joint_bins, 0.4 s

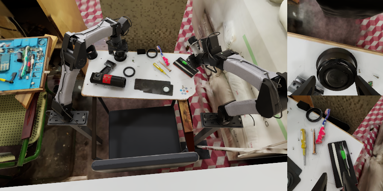R joints 26 71 46 -23 -4 -6, 298 -244 128, 55 36 -75, 55 -84 0, 28. L joints -34 134 116 -67 -4 -43, 407 160 38, 12 3 -99, 17 -99 -1, 66. Camera -289 -25 908, 43 3 -90, 2 -100 -2

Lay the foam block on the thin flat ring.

128 128 128 128 128 128 76 128 127 146 109 128 130 189
